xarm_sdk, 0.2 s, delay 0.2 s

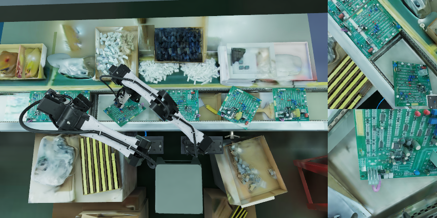R 257 209 163, -28 -4 -96, 64 74 -21, 39. L 145 402 442, 32 39 -86, 76 -65 -2, 92. Camera -11 -2 1234, 19 5 -98, 0 -100 -5
right.set_servo_cartesian([257.4, 209.1, 163.0, -167.5, -10.4, 137.0])
right.set_gripper_position(357)
left.set_servo_cartesian([145.0, 402.1, 442.0, -178.9, -30.4, 48.8])
left.set_gripper_position(850)

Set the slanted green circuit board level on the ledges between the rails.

right.set_servo_cartesian([254.8, 211.8, 159.7, -167.4, -10.5, 137.7])
right.set_gripper_position(351)
left.set_servo_cartesian([144.8, 402.0, 441.8, -178.9, -30.3, 48.9])
